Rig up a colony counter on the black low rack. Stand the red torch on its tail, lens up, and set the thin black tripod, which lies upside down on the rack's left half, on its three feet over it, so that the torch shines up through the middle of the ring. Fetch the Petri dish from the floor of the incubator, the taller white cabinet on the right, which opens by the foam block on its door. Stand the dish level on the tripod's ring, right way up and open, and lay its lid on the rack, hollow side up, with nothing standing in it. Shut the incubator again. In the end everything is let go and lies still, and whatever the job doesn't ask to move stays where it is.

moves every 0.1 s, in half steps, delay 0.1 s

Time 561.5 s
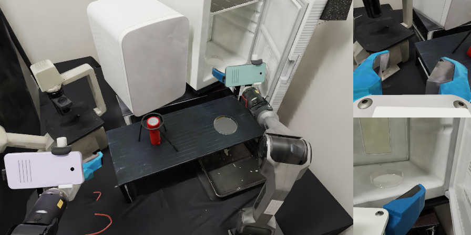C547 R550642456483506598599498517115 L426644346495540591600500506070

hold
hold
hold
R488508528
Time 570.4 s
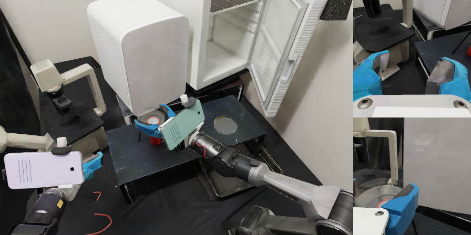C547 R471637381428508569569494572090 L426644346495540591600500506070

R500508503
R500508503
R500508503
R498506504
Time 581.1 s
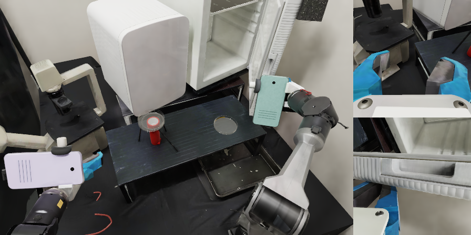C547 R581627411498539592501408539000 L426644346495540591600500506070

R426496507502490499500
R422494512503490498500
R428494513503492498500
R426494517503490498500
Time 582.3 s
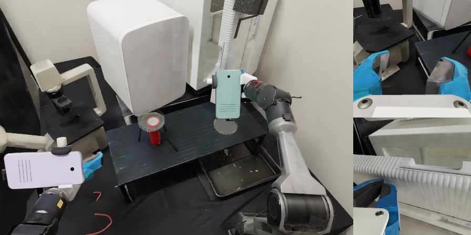C547 R543628423479540589492408539000 L426644346495540591600500506070

R448488548504492499500
R454488546506492498500
R462488540506494498500
R469488535506494498500
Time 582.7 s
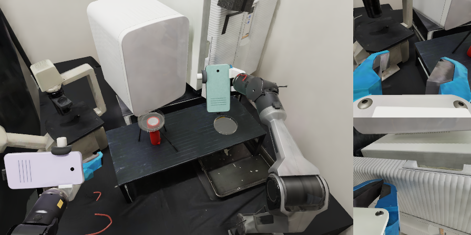C547 R534629430473540587490409539000 L426644346495540591600500506070

R476486528504496499500
R480484524506496498500
R484486519504496499500
R486488515
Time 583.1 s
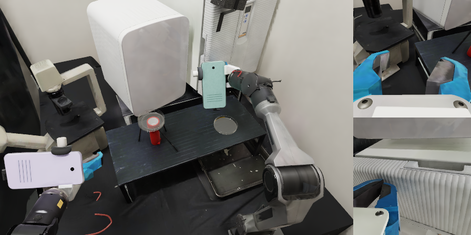C547 R531629434471540587489409539000 L426644346495540591600500506070

R487488512
R486490508
R502484486504498499510
R517480465504498499510
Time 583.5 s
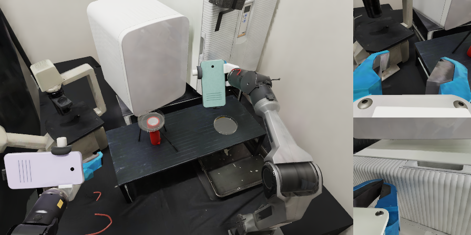C547 R531628435471541587488409539002 L426644346495540591600500506070

R529470444504498499540
R537460436506500501540
R536462437506500501526
R530470446504500499506
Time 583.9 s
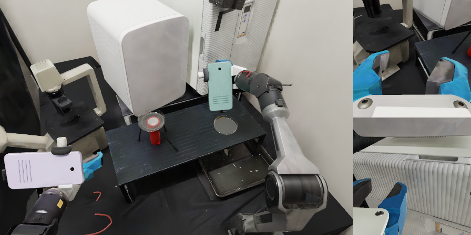C547 R535625428470540587488408538046 L426644346495540591600500506070

R519480461
R520468460502500499521
R526452454503500500521
R519454461503500500509
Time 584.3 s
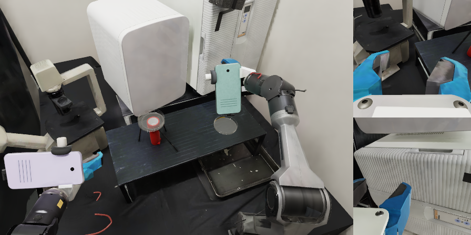C547 R539623423470540587488408538061 L426644346495540591600500506070

R507462475
R499476488
R500486493
R500486493
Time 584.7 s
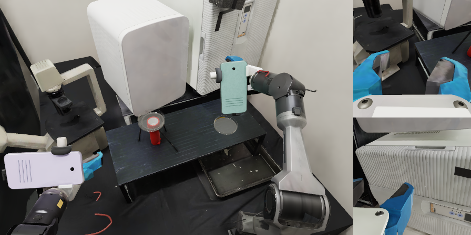C547 R541618419470540587488408538070 L426644346495540591600500506070

R501486494
R500490497
R500494500
hold
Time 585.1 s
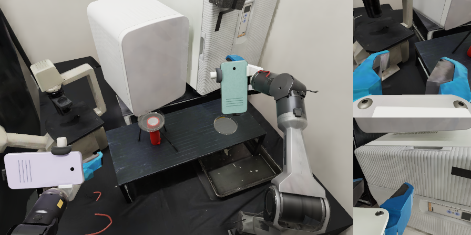C547 R541617418470539587488408537070 L426644346495540591600500506070

hold
hold
hold
hold
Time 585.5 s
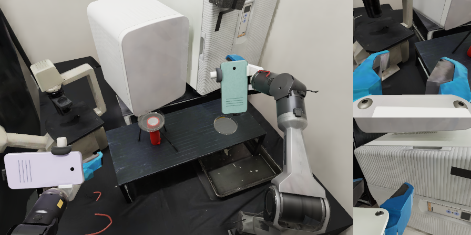C547 R541617418470539587488408537070 L426644346495540591600500506070

hold
hold
hold
hold
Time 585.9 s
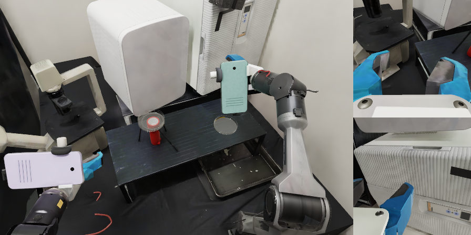C547 R541617418470539587488408537070 L426644346495540591600500506070

hold
hold
hold
hold
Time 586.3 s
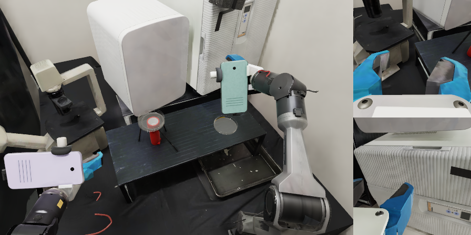C547 R541617418470539587488408537070 L426644346495540591600500506070

done
